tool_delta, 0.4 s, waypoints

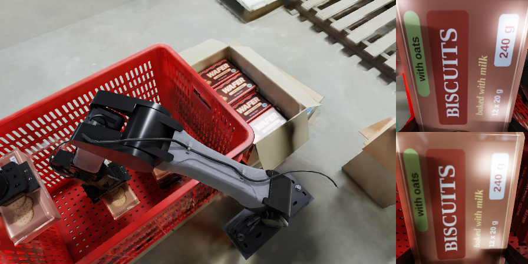R -273 768 250, -10 99 13, 79 0 62, 77. L -399 559 157, -8 99 11, 78 0 62, 76. Camera 911, 0 87 50, 100 0 0

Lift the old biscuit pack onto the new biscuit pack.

R503501513498503501495 L500500500500500500495
